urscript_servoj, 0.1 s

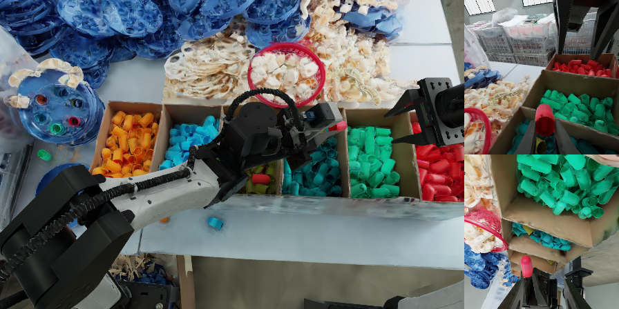R joints -9 102 100 -89 -28 61, 328 -232 265, 7 47 -88, -94 -27 -22, 42. L joints -42 104 54 36 21 13, 337 -129 228, 43 -87 -23, -90 -41 -13, 18. Camera 60 1 777, 36 7 -93, 9 -99 -4
servoj([-0.1608, 1.7795, 1.7507, -1.5496, -0.4971, 1.0728]) # right
rq_move(142) # right
servoj([-0.7410, 1.8123, 0.9391, 0.6283, 0.3579, 0.2194]) # left
rq_move(205) # left

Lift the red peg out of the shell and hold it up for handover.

servoj([-0.1297, 1.7411, 1.7681, -1.4752, -0.5889, 1.0858]) # right
rq_move(141) # right
servoj([-0.7734, 1.8353, 0.9907, 0.7102, 0.3384, 0.2021]) # left
rq_move(214) # left
